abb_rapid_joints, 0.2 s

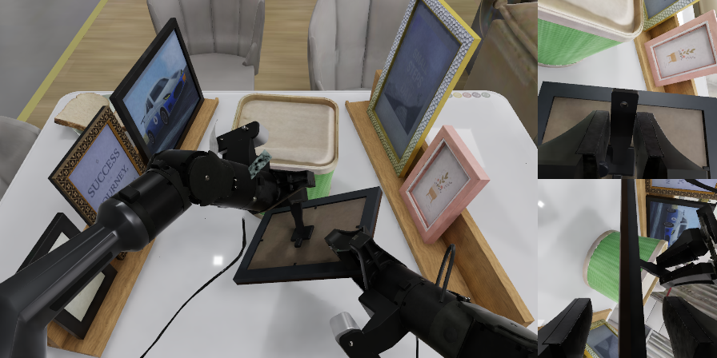R joints 42 62 -40 -46 14 -57, 284 -97 230, 75 44 -49, 25 49 83, 56. L joints -32 102 -90 -23 40 -17, 390 -22 229, 44 -56 -70, -19 -82 54, 16. Camera 3 6 706, 67 1 -75, 0 -100 -1
T_ROB_R: MoveAbsJ [42.0,62.2,-39.6,-46.5,14.1,-57.0], vmax, fine, tool0;
T_ROB_R: g_MoveTo 55.6;
T_ROB_L: MoveAbsJ [-32.2,102.4,-90.0,-23.1,39.8,-17.4], vmax, fine, tool0;
T_ROB_L: g_MoveTo 16.4;

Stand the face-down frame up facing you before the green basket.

T_ROB_R: MoveAbsJ [42.3,63.2,-39.4,-51.5,14.1,-51.6], vmax, fine, tool0;
T_ROB_R: g_MoveTo 55.9;
T_ROB_L: g_MoveTo 0.0;
